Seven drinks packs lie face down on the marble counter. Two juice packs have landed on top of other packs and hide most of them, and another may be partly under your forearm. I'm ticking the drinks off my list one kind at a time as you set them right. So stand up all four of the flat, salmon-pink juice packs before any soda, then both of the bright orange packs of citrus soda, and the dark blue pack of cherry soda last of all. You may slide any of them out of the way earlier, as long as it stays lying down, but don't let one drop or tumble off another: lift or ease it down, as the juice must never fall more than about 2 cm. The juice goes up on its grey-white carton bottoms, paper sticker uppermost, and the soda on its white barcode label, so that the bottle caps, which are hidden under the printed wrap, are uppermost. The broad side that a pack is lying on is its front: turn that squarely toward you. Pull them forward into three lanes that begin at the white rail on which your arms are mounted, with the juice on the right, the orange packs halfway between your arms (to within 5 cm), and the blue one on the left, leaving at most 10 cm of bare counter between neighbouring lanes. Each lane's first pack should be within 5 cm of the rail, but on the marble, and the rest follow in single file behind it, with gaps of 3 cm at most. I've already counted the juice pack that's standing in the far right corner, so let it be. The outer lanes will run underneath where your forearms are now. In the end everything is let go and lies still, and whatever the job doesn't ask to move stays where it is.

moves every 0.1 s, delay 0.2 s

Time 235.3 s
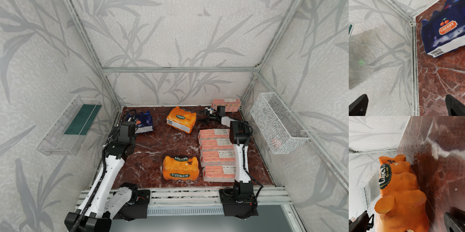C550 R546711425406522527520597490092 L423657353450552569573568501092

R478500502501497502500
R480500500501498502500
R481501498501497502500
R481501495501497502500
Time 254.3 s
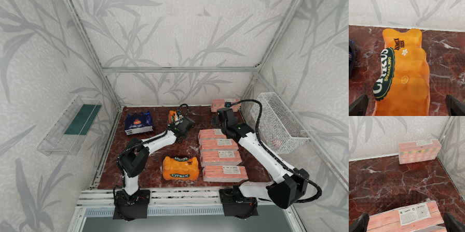C550 R574655376523555580597493477091 L505684387492556582599499510092

L495521500496501503460
L498522499495502502460
L498522498494502502460
L498521497494502502460
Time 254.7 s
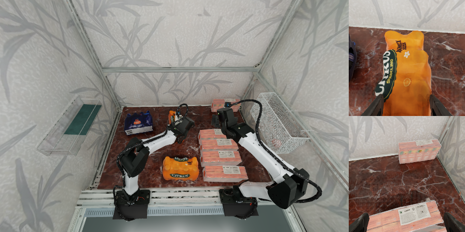C550 R574655376523555580597493477091 L504683388491555583599499511049

L499521495493503502475
L500520494493503502492
L501520493493503503500
L501520493493503502500
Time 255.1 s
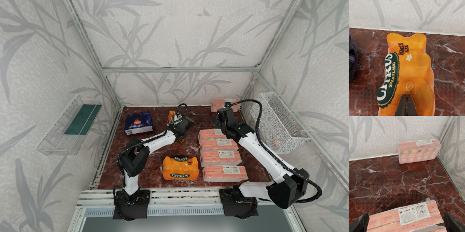C550 R574655376523555580597493477091 L504683389490554584599499512000

L501520493493503502500
L501520493493503502500
L501519493493503503500
L501520493493503503500
L500519493493503503500
L501520493493503502500
L501519493493503502500
L501519493493503502500
L501520493493503503500
L500506496493503503500
L500493500493502503500
L500493495493502502540
L501492489495502502540
L498493488497501502540
L495493490498499502540
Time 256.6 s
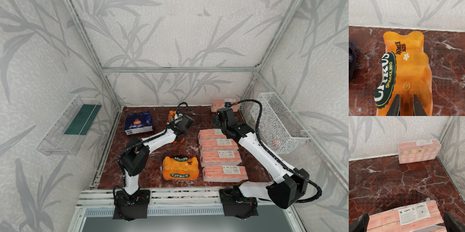C550 R574655376523555580597493477091 L505683389492557582600500510026

L493493491498499502540
L492493493498498502528
L491493493498498502512
L492493493498498502505
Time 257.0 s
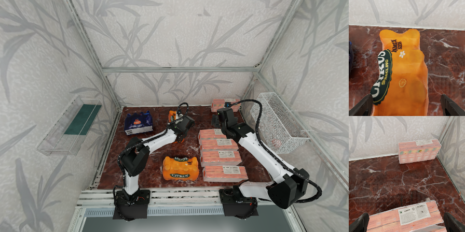C550 R574655376523555580597493477091 L506683388493558581600499508084

L491495494498498502500
L492498494499498502500
L492505494
L493509495
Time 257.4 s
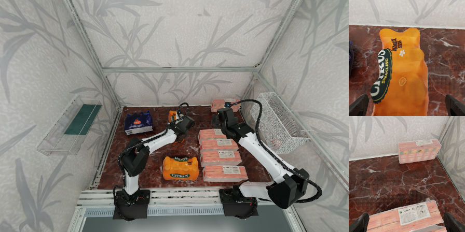C550 R574655376523555580597493477091 L506683387493558581600500508091

L492511495
L493515495498499502500
L493518495497499502500
L493521494496499503500
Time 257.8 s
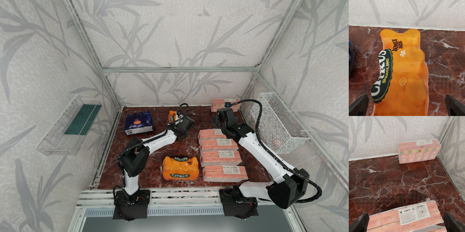C550 R574655376523555580597493477091 L506683387493557582600499509091

L493523494495499503500
L493526494495500503500
L494529494494500503500
L493529494493500503500
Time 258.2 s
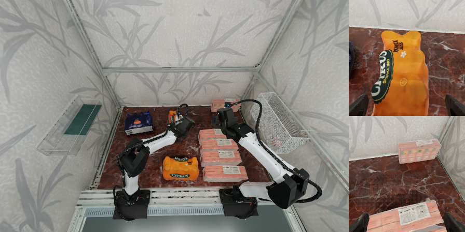C550 R574655376523555580597493477091 L506683388492554584599498510091

L493529494492500504500
L493529494492501504500
L493529494492501504500
L493529494492501504500
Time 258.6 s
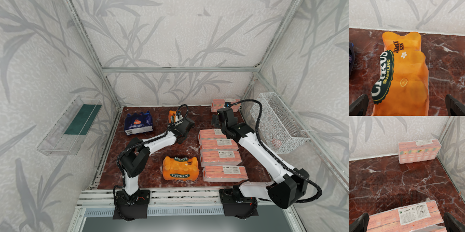C550 R574655376523555580597493477091 L506683388492553585599498511092

L494529493492501503500
L494529493491501503500
L494529493491501503500
L494529493491501503495
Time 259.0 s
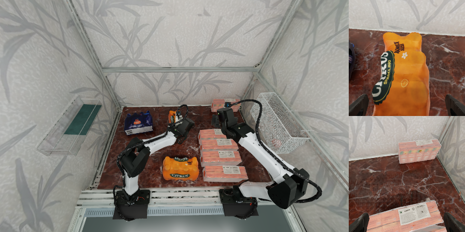C550 R574655376523555580597493477091 L505683388492552585599498511092

L494529493491501503495
L494528493491501503500
L496528493491502503500
L496528493491502503500
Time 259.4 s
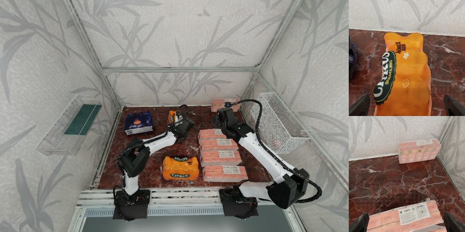C550 R574655376523555580597493477091 L505684388491552585599499511088

L496528493491501503500
L496528493491501503500
L496528493491502503500
L496528493491502503500
L496528493491502503500
L496528493491502503500
L496528493491502503493
L496528493491501503493
L497528493491502502500
L499528493491502501500
L499528493491502501500
